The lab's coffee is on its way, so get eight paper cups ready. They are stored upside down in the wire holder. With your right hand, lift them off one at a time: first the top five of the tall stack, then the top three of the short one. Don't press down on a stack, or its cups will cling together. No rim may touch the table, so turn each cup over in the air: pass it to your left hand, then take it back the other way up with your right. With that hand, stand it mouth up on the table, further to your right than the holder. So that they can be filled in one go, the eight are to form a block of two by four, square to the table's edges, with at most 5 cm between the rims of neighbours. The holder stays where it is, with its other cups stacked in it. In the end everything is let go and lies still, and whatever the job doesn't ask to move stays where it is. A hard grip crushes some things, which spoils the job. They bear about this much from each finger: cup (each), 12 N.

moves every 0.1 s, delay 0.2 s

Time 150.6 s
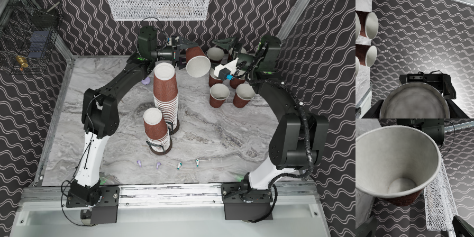C564 R530630377413510548500402522090 L520637383600504506503403524066

R465497498499503501500 L495487497
R478498498499502501500 L497499500
R485498497499501501500 L499508502
R491498497 L501509502
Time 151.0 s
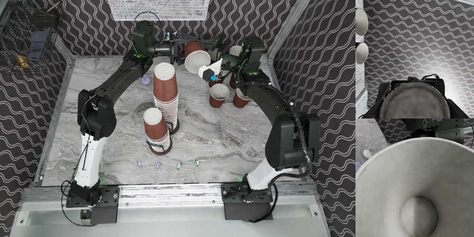C564 R517630375412511546499402522090 L518629382600502507500402521066

R495498499 L502507501
R497498499 L503507501
R497498498 L503507501
R497498498 L503506500
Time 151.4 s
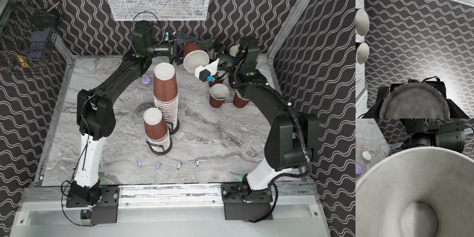C564 R516630375412511546499402522090 L518629382600502507501402522066

R497498498 L503506500
R497498499 L503506501
R498498499 L502506501
R498498499 L501505502
R499498498 L501505502
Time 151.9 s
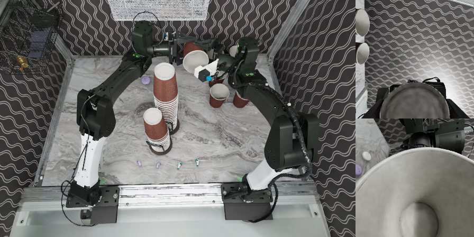C564 R515630375412511547500403523090 L518629382600502507501402522066

R499498499 L501505502
L501505501
L500504501
L500503501
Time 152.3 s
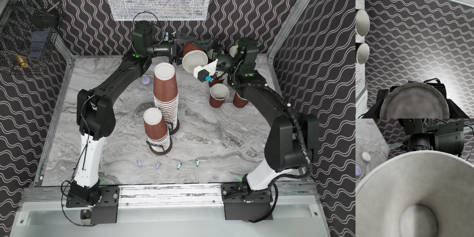C564 R515630375412511547500403523090 L518630383600502507501402522066

R502499500 L500502501
hold
hold
hold
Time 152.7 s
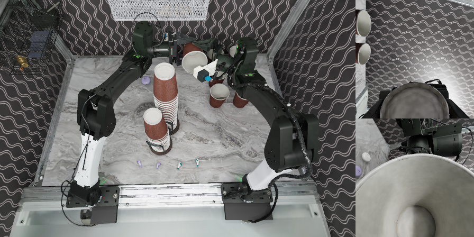C564 R515629375412511547501403523090 L518631383600503507501403522066

L500496499
L500496499
L500497499
L500497499
L500497499
R500500500500500500482 L500497499
R500500500500500500482 L499497499
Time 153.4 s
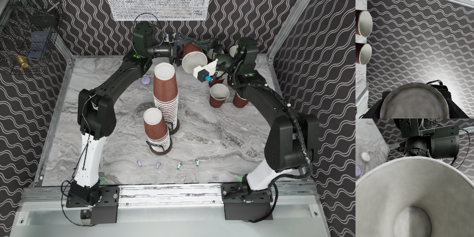C564 R515629374412510547501403523090 L518632383600503507501403523066

R500500500500500500490 L499497500
L500497499
L500497499
L500497499
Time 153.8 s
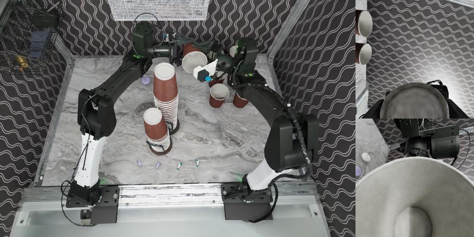C564 R514629374412510547501403523075 L518632383600503507501403523066

R500500500500500500507 L499496498501501499524
L499495497502502499524
R505497498501498501500 L491494496504503499514
R511495497501497502500 L484493494507503498500
R533493501498505506500 L475493493516503499500
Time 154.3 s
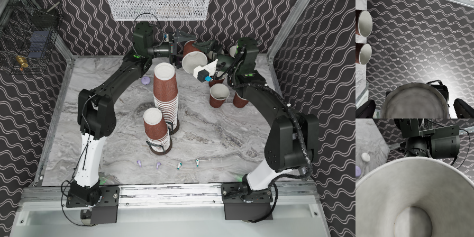C564 R514629374412510546500403523075 L518632383600503506501403523089

R554493506495513510500 L463490495525502499500
R572499496488526519500 L466483498542500499500
R577506484482534526500 L475479499556499499500
R569524471473539530500 L487479496564501500500
